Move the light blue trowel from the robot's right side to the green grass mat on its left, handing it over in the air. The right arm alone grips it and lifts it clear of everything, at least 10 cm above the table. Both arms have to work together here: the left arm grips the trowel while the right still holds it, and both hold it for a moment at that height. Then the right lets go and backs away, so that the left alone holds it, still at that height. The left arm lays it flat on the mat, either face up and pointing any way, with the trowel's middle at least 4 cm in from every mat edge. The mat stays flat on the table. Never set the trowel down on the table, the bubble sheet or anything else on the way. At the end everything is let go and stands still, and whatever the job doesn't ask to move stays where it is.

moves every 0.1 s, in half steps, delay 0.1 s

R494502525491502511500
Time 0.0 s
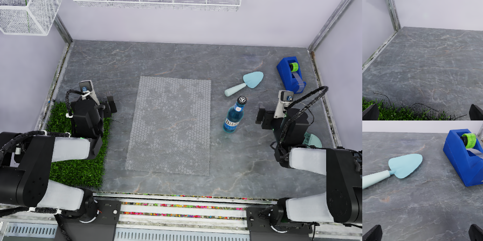C564 R586678344511542590599492492093 L424673361477537590597507521094

R487504547481504521500
R477508578463510541500
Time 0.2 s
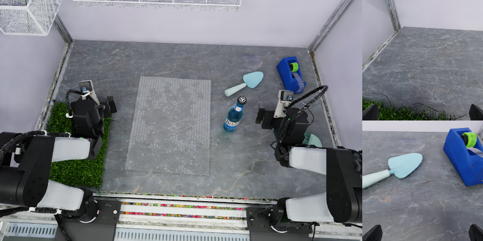C564 R586678345511544589599493492093 L424673361477537590597507521094

R466520587446516554500
R455536573428522563460
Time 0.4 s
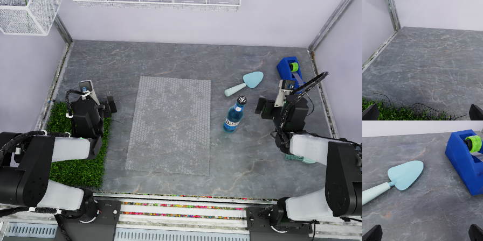C564 R586675354509549587599501489093 L424673361477537590597507521094

R451552550416528566460
R450558528408536565467
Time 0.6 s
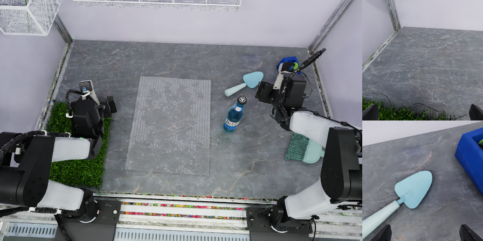C564 R583673365505559581598514484064 L424673361477537590597507521094

R449554514406542563486
R448546502406548559493
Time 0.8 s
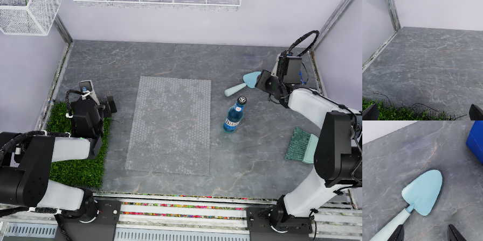C564 R580673373500572569593525474044 L424673361477537590597507521094

R447538490408554557500
R448536472407560553500
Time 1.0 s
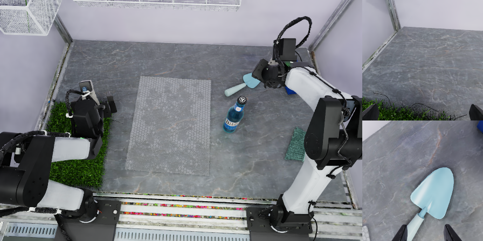C564 R576673380496583556586532459041 L424673361477537590597507521094

R447536456407564549500
R452546439416558538500
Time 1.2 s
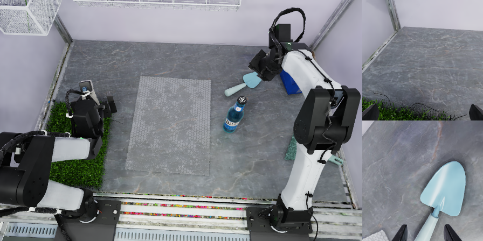C564 R573672384491590543575534443041 L424673361477537590597507521094

R459552431426550529500
R471546426443534518500
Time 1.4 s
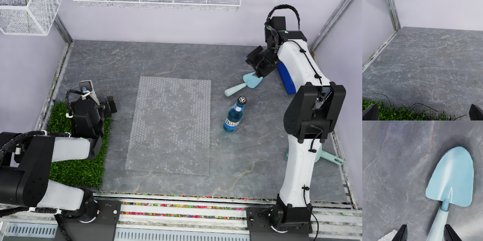C564 R570674385487594531563532429041 L424673361477537590597507521094

R482530439461520509500
R489516453474510504500
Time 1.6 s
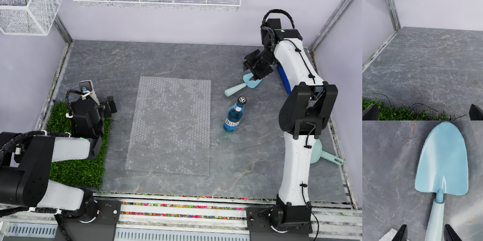C564 R568677383485597521555526421041 L424673361477537590597507521094

R492508468482506503500
R490506477486504503500
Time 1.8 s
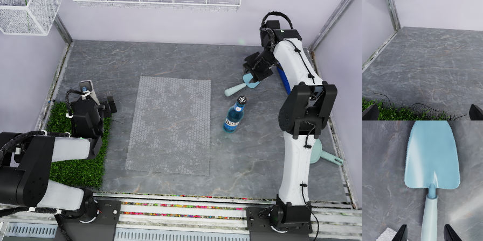C564 R568677381485597517553523419041 L424673361477537590597507521094

R490506479488502501500
R493508482490500501500
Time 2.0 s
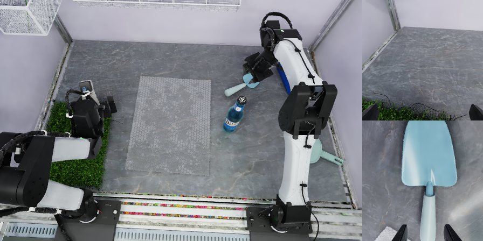C564 R567677380484597516552522418041 L424673361477537590597507521094

R495510488492500501500
R500506494
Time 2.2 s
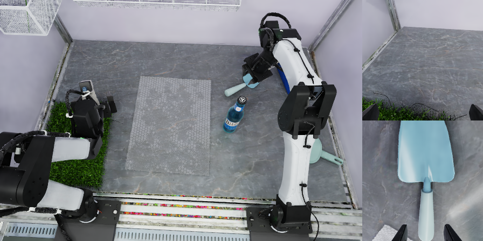C564 R567677379484598513552520417041 L424673361477537590597507521094

hold
hold
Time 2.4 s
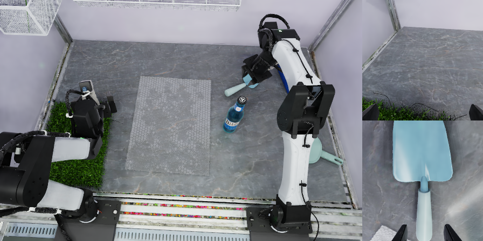C564 R566678378484598512552518417041 L424673361477537590597507521094

hold
R502498502
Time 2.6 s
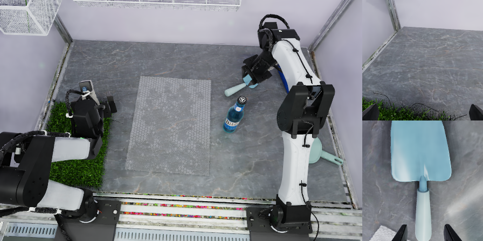C564 R566678378484598511552518417041 L424673361477537590597507521094

hold
hold
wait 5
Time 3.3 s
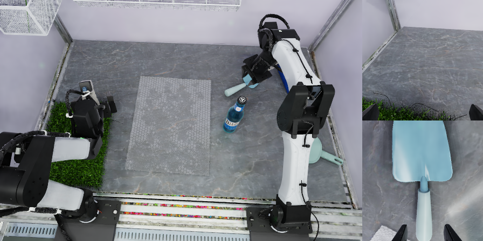C564 R566678378484598512552519417041 L424673361477537590597507521094

hold
hold
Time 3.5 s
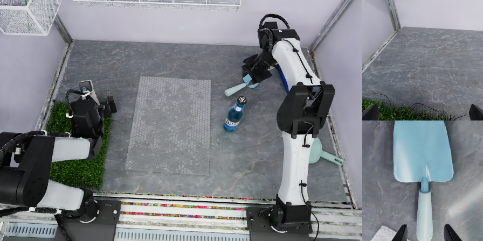C564 R566678378484598512552519417041 L424673361477537590597507521094

hold
hold
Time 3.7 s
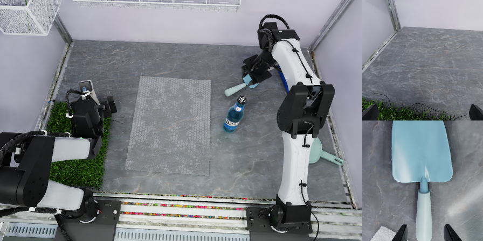C564 R566678378484598512552518417041 L424673361477537590597507521094

R496512502
R492528505
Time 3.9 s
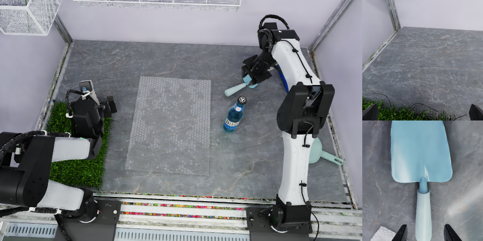C564 R566679378484598512552518417041 L424673361477537590597507521094

R489542509
R487546513502498500500
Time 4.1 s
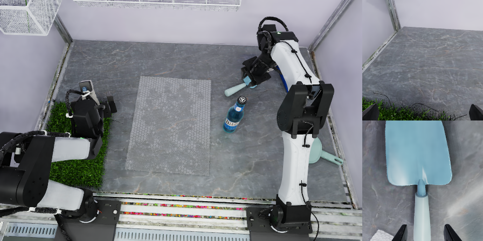C564 R566681378484598511552518416041 L424673361477537590597507521094

R485544515
R485548511
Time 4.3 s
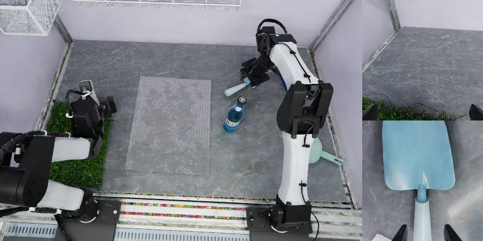C564 R566683379484598512552519417041 L424673361477537590597507521094

R486548507
R490546503
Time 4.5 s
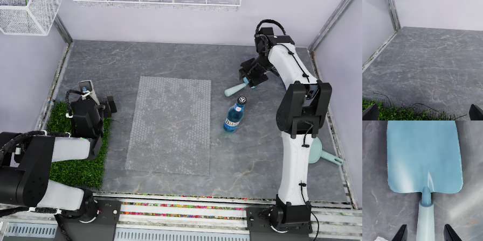C564 R565685379484598513552520417041 L424673361477537590597507521094

R492536501
R494530500
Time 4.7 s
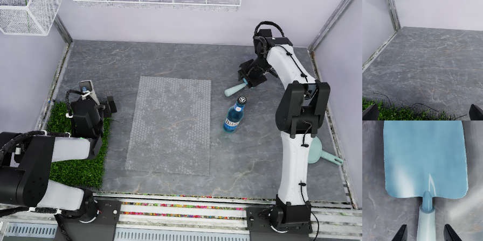C564 R565686380484598513553520417041 L424673361477537590597507521094

R494524500
R494524498
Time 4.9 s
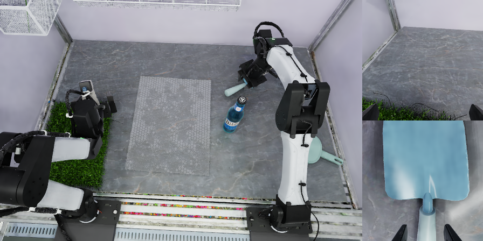C564 R565687380484598514553520417041 L424673361477537590597507521094

R494524498
R494524498
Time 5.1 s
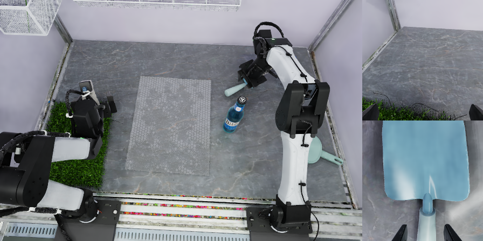C564 R565687380484598514553520417041 L424673361477537590597507521094

R494520498
R496510500
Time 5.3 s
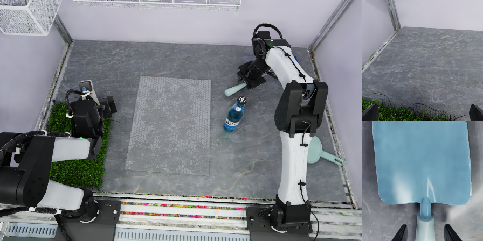C564 R564689380484598512553519417041 L424673361477537590597507521094

hold
R498496502
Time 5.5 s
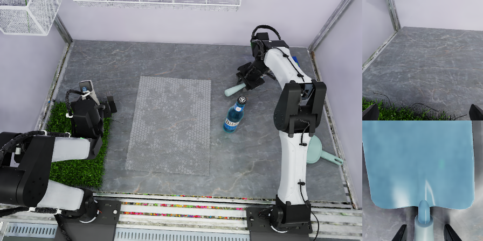C564 R564690379484598511553518417041 L424673361477537590597507521094

R498496502
R498496502
R500496502
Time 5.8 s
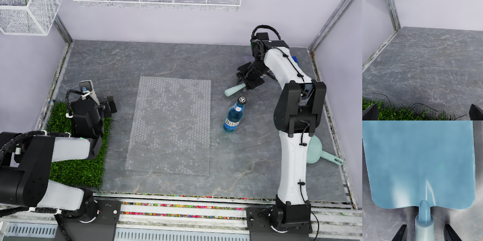C564 R564690380484598511553518417041 L424673361477537590597507521094

R500496502
R502496502
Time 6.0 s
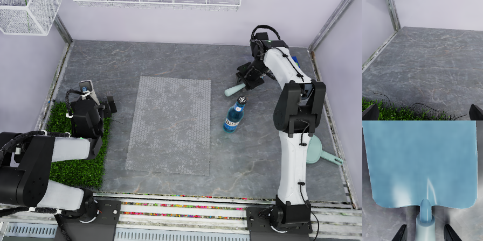C564 R564690380484598511553518417041 L424673361477537590597507521094

R502496502
hold
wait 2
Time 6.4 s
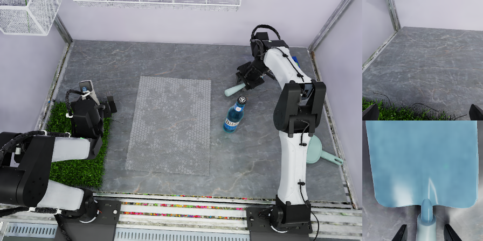C564 R564690380484598512553519417041 L424673361477537590597507521094

hold
hold
R502500498500500500460
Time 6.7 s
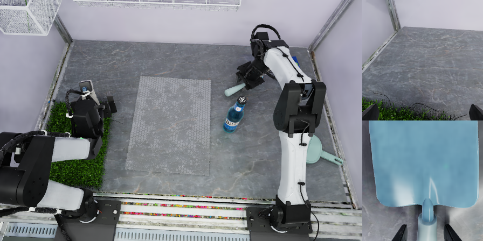C564 R564690380484598512553519417041 L424673361477537590597507521094

R502500498500500500460
R502500498500500500481
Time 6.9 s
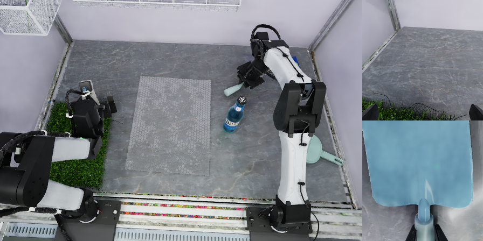C564 R564690380484598512553519417020 L424673361477537590597507521094

R500500498500500500482
R500500498500500500482
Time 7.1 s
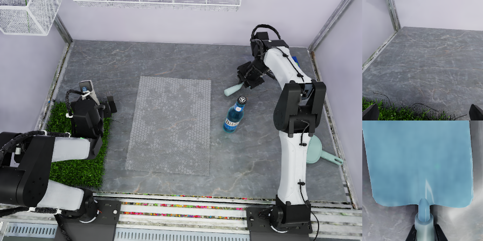C564 R564690380484598512553519417020 L424673361477537590597507521094

R500484494 L520498501498502500500
R499470492500498502490 L540496499496504500500
R488440479501492514490 L574492493492508501500
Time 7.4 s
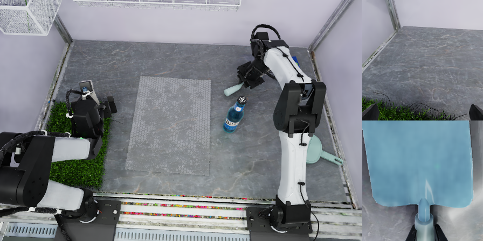C564 R564690380484598512553519417020 L425674361478538590598508521094

R476410468502486526490 L595478489492510503500
R437378454509468539490 L613464480492512505500
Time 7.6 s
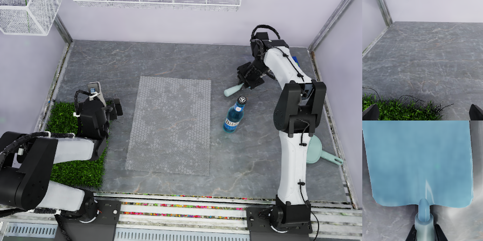C564 R563689379481598510553519417020 L432675360482541589598509515094

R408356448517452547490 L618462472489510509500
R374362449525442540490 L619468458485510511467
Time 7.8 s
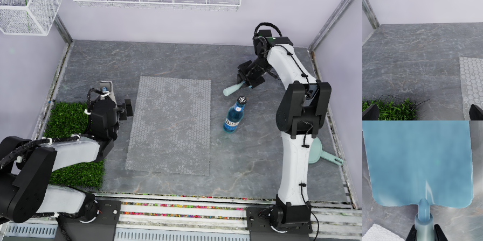C564 R560682376472596510556524421012 L444672358488542590599510508094

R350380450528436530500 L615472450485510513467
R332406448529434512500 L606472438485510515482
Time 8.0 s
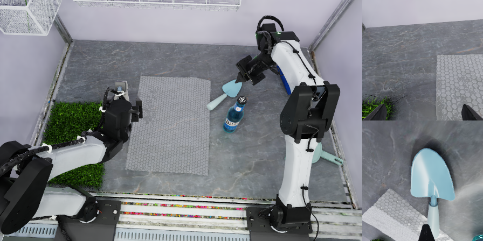C564 R554672373462592512562535430000 L456669355494545589599512501070

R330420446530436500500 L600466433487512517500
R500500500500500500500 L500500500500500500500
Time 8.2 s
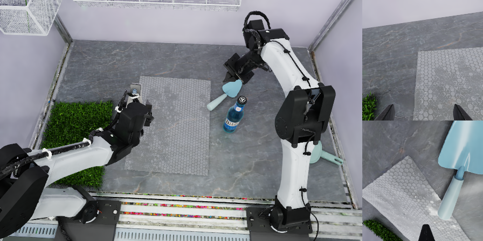C564 R540667369458590510572540444000 L468668350498548588599516493060

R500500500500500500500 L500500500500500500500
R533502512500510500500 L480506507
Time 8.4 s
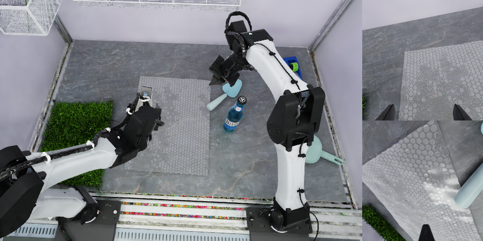C564 R532666367456589508576542450000 L471667348500549587598516491060

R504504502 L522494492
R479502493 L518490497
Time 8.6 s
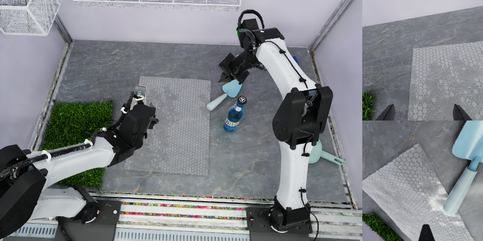C564 R538666369457590510573541446000 L469668348499549587598516492060

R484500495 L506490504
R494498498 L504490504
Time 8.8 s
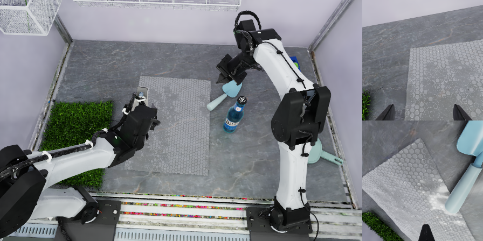C564 R536666368457590510574541447000 L470668348500549587598516491060

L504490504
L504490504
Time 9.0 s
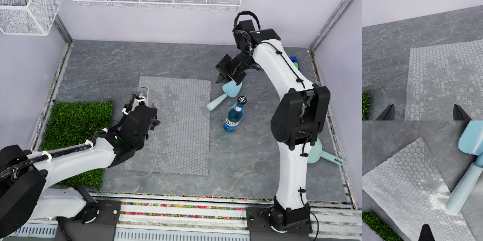C564 R536666368457590510574541448000 L470668348500549587598516491060

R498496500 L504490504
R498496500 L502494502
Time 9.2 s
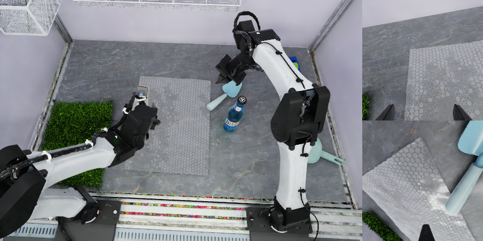C564 R536667368457590509574541448000 L470668348500549587598516491060

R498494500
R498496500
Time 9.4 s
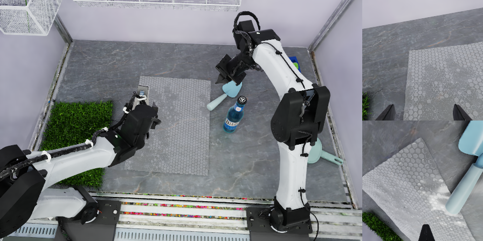C564 R536667368457590510574541448000 L471667348500549587598516491060

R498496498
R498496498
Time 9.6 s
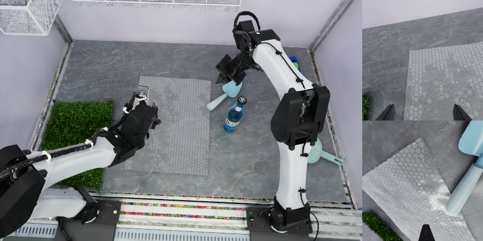C564 R536667368457590510574541448000 L471667348500549587598516491060

R500496500
R500494500
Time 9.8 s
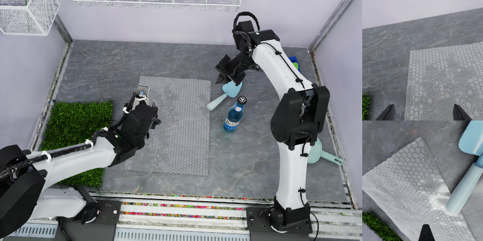C564 R536667368457590509575541448000 L471667348500549587598516491060

R500494500
R500494500
R512502501497504488540
R524512500492508476540
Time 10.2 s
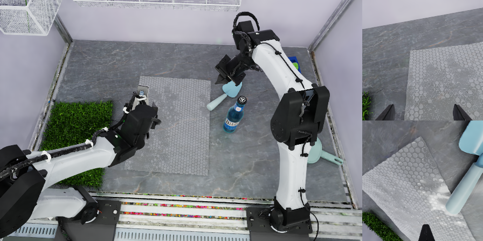C564 R536667368457590509575541447008 L471667348500549587598516491060

R546524499483520457524
R566544495474530442500
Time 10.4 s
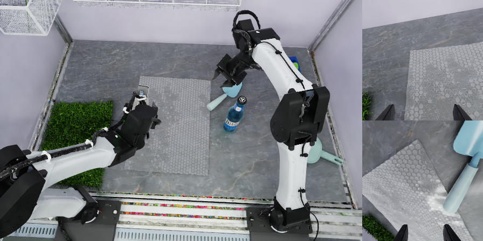C564 R537665368462592511575537446040 L471667348500549587598516491060

R563574484466534444500
R560592470461536455500
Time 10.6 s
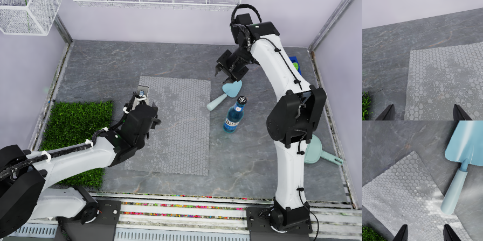C564 R539664370473596512575529441040 L471667348500549587598516491060

R544576469466526468500
R529550480479516481500
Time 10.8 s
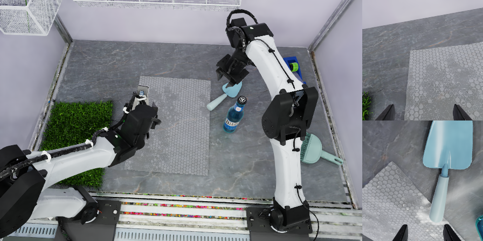C564 R542669368483598505572516433040 L471667348500549587598516491060

R517532489487508489500
R513526491489504493500
